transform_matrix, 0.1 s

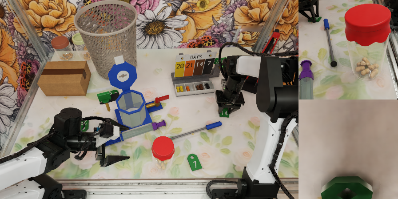R 342 -318 14, -12 0 -99, -12 -99 1, 37. L 152 75 125, 11 -93 -34, -99 -7 -14, 95. Camera -123 -23 721, 60 3 -80, 0 -100 -3
right matrix: 0.986 -0.119 -0.117 0.342 -0.120 -0.993 0.000 -0.318 -0.116 0.014 -0.993 0.014; gripper: 0.037
left matrix: -0.110 -0.988 0.113 0.152 -0.354 -0.067 -0.933 0.075 0.929 -0.142 -0.342 0.125; gripper: 0.095

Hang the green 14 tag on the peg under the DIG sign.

right matrix: 0.983 -0.087 0.161 0.381 -0.095 -0.995 0.044 -0.317 0.157 -0.058 -0.986 0.058; gripper: 0.032
left matrix: -0.111 -0.987 0.113 0.152 -0.354 -0.067 -0.933 0.075 0.929 -0.143 -0.342 0.125
